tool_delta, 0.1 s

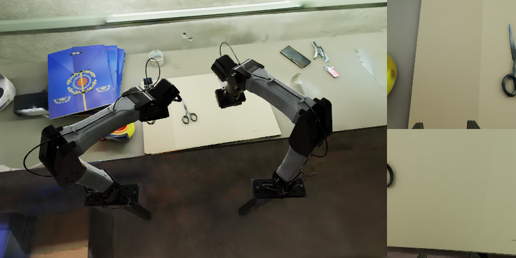R 133 735 498, -6 97 22, 97 0 24, 34. L -148 723 458, -13 84 52, 97 1 23, 34. Camera 902, 0 89 46, 100 0 0

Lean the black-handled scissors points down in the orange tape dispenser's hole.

R495531479499507500499 L492523511506506493499
